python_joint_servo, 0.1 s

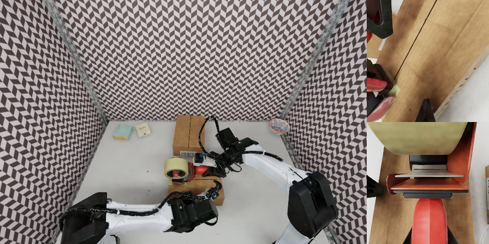R joints 27 99 77 -49 -34 -61, 295 -44 145, -2 62 -78, 100 6 2, 27. L joints -74 92 54 -26 -41 -2, 205 5 103, 72 -13 -69, -64 -53 -56, 0. Camera -91 28 856, 70 3 -72, 2 -100 -1
right.servo_j([0.473, 1.724, 1.344, -0.848, -0.597, -1.065])
right.gripper.move(0.027)
left.servo_j([-1.285, 1.597, 0.936, -0.452, -0.719, -0.040])
left.gripper.move(0.000)

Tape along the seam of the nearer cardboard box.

right.servo_j([0.362, 1.671, 1.293, -0.994, -0.578, -1.229])
right.gripper.move(0.000)
left.servo_j([-1.284, 1.610, 0.931, -0.467, -0.711, -0.045])
left.gripper.move(0.001)
